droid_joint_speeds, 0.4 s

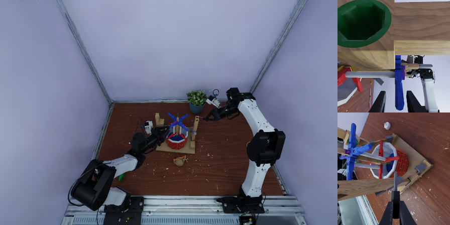R joints 3 115 111 -76 -47 -22, 402 -156 220, 6 73 -68, 53 -60 -60, 12. L joints -24 82 27 54 26 -89, 331 78 216, 65 -76 -1, 0 -1 100, 32. Camera -104 50 895, 64 3 -77, 1 -100 -3

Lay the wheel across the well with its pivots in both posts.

[0.00, 0.00, 0.00, 0.00, 0.00, 0.00, 1.00, -0.02, 0.07, 0.07, -0.01, 0.00, 0.01, 0.67]
